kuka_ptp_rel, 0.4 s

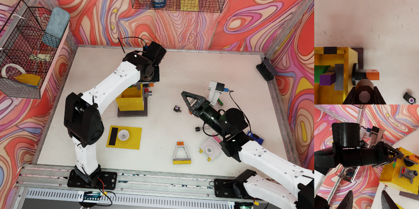R joints 36 64 26 44 -14 66, 275 -52 270, 64 76 9, 38 -21 -90, 36. L joints -32 111 104 -57 -18 -33, 425 102 172, 50 5 -86, 9 -100 0, 23. Camera -87 24 853, 48 3 -88, 6 -100 0

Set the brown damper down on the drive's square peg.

R: GRIP(35.8)
L: PTP_REL {A1 -0.02, A2 -0.13, A3 -0.97, A4 0.87, A5 -0.01, A6 -0.03}
L: GRIP(0.0)
